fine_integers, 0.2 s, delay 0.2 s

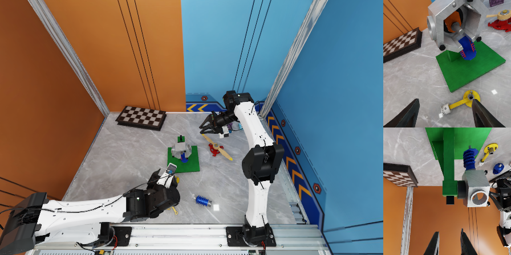R 397 -108 243, -6 81 -59, -100 -7 1, 27. L 216 58 142, 87 -9 -49, -31 -87 -38, 68. Camera -54 -64 796, 64 1 -77, 0 -100 -1
39664,-10844,24313,-17161,16168,8850,2709,21606,5780,14222,-24709,7117,-14841,6787

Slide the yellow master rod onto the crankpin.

39663,-10939,24017,-17138,16294,8871,2620,20979,5061,13519,-22934,10853,-11812,6896
